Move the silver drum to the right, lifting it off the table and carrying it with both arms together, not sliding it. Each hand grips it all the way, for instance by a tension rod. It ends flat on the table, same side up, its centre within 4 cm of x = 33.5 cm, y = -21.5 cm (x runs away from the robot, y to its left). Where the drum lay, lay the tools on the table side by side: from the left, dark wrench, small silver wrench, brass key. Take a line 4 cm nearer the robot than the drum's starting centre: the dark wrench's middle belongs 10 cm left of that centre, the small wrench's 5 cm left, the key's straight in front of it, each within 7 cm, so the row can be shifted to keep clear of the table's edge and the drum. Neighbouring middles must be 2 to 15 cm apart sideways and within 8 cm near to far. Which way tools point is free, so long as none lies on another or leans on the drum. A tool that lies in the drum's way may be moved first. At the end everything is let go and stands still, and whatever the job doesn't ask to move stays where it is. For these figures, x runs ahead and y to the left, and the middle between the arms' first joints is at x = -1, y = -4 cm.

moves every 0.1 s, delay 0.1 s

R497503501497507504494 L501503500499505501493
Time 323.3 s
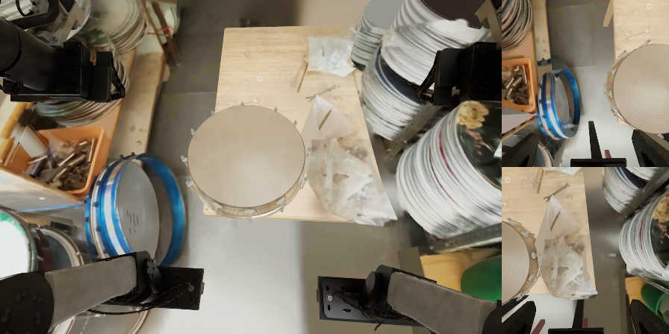C564 R570576311503589546600502491092 L431575317503590543600499496092

R494506502494513507494 L503506500498511502493
R489510505492519510491 L505510501496518503491
R487509508492523510493 L507515501495523503494
R484510509492525510490 L509519502495526503491
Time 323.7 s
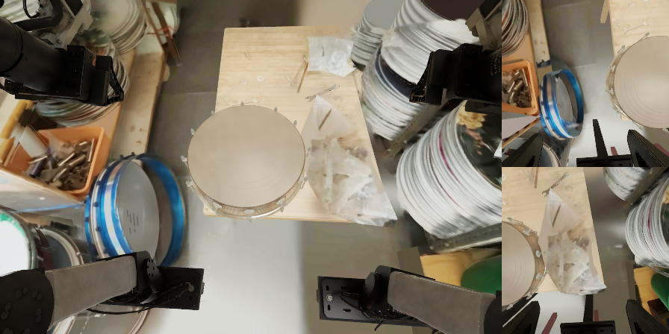C564 R567579311500592538598508481083 L432577317504591541599501486082

R483511510493527509493 L510520501496528502493
R481514511493527509491 L511521502496529501490
R479517511492528509493 L512523503497529500493
R478521511491528509490 L513525504498529500491
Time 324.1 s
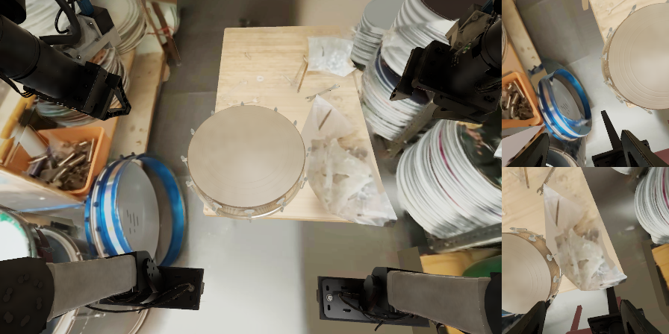C564 R561584313498595530591514461072 L434582317510594534593503464071

R476524511490528509493 L514525504499529499494
R475527511490528509491 L515526504499530499491
R475530512490528509493 L515527504499530498493
R474532511489528509492 L515528504499530498492
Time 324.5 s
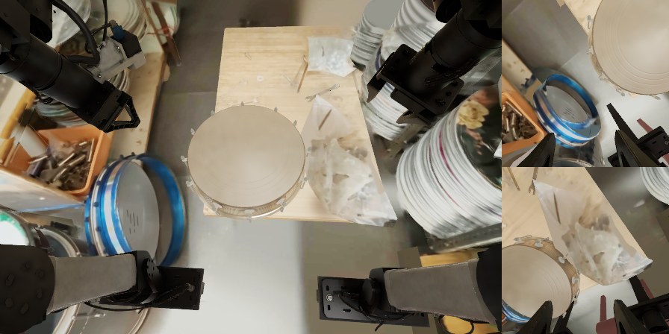C564 R552591317495598520576517437059 L437592318519595525578501438058

R473532511489528509495 L517529504500530497495
R471532510489528510500 L518529504500531497500
R471533509489528510500 L518530503500531496500
R472533508488527511500 L517530503501531496500
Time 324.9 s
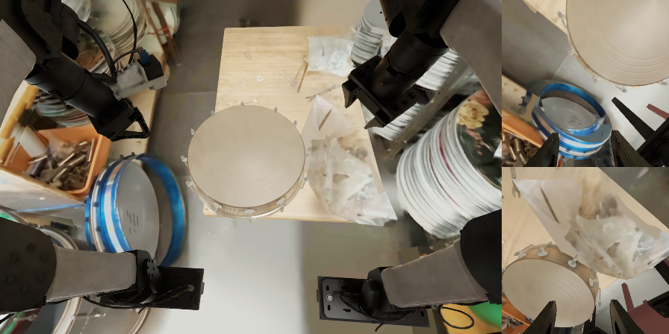C564 R545601322492599512556514418053 L440602318525595516558498419052

R472534507488527511500 L517530502501530495500
R474534506488526511500 L516530502502530495500
R475533504488525510500 L516529502502530494500
R482523501490519508500 L513520501502522495500
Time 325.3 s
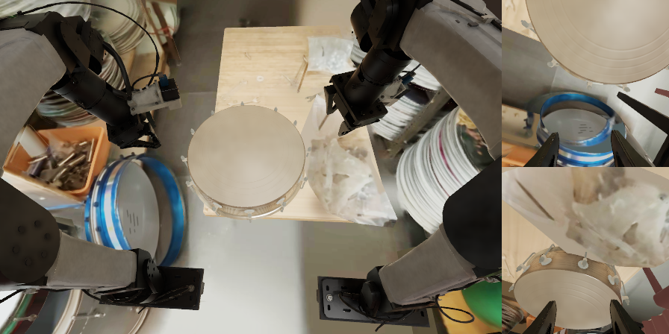C564 R538610325485599505535510407053 L442611319530595508536496407052

R485521500490517507500 L512518501503519495500
R487520501492516507500 L511516501503516495500
R487522501492515506500 L511518500502514495500
R490518498492512505500 L510514500501511495500
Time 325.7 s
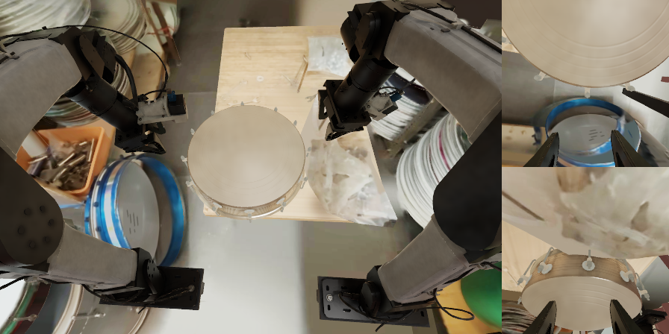C564 R534618326478598501515504401053 L444618320534594503516497401052

R492515498494507504500 L509511500501507496500
R493513498497504503500 L508510501501504496500
R494514498497502502500 L508511500500503496500
R495514497497501501500 L508511499499502496500
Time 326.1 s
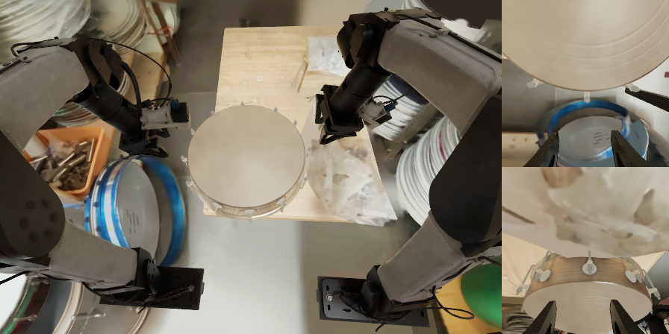C564 R533621326475597499508501400053 L445622320535594502510498400052

R495514498 L508511500499502497500
R495515498 L508511500500501497500
R495513498 L508509500500501497500
R495509497 L507506499499501497500
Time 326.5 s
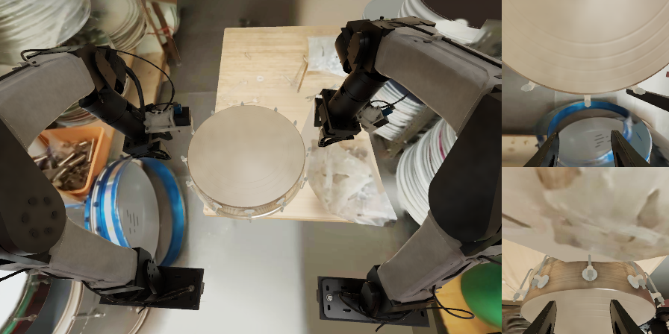C564 R532624326475597499507501400053 L445625320535594501509498400052

R496507498 L507502500500501497500
R496506498 L506502500500501497500
R496506498 L506502500500501497500
R496506498 L506502500500501497500
R496506498 L506502500500501497500
R496506498 L506502500500501497500
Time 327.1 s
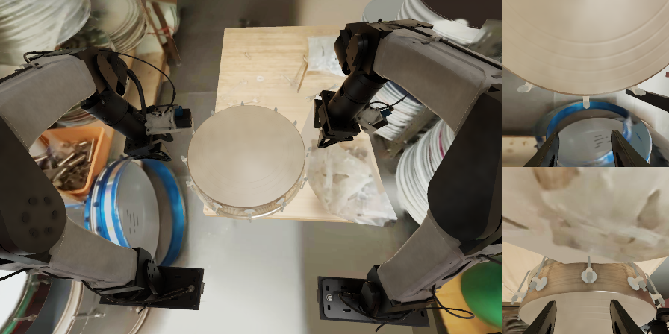C564 R532625326475597498507500400053 L446626319535594501508498400052

R496505498 L506501500
R497503499 L504501500
L502500500
hold
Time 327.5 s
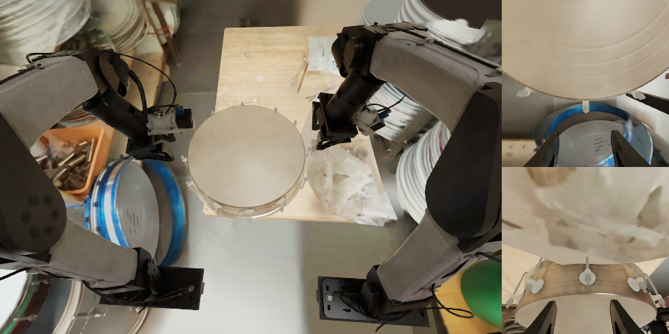C564 R532626326475597497507499400053 L447626319537593501508498400052

hold
R500509496 L503510500
R501518492500501500500 L504519499500502499500
R499523490 L506526497
R497520494 L507525497
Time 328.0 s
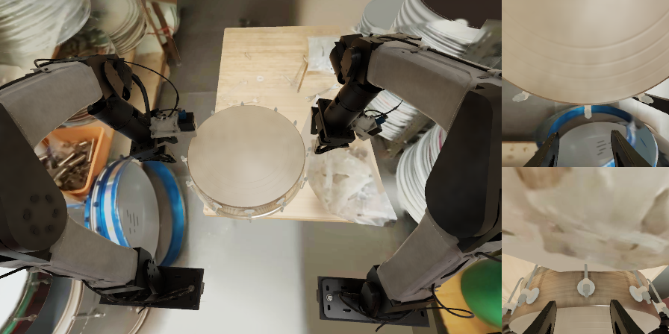C564 R531631324475597497507498400053 L448630320537593502507499400052

R497511498 L506516498
R496509499 L506513498
R496510499 L505512499
R496511498 L505513499
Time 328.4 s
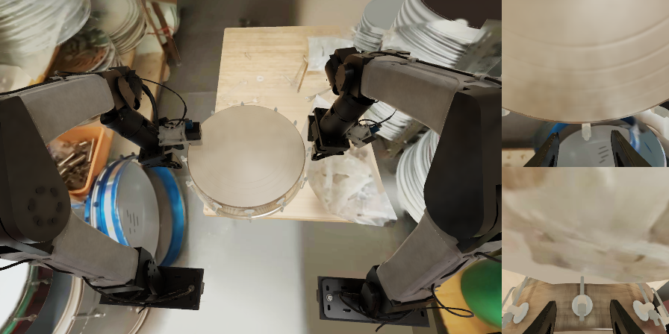C564 R530636324475597498506499400053 L449636319538593501504499400052

R497511498 L504511498
R498507499 L503507499
R499507499 L502507499
R500507499 L501508500
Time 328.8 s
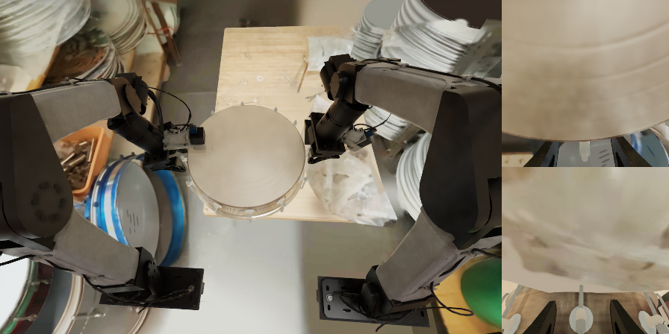C564 R529640324475597497506499400053 L450640319538593500504499400052

R500508499 L501509499
R500508499 L501508499
R500505499500500500481 L501505500498498500481
R500502499500500500481 L501502500499498500481
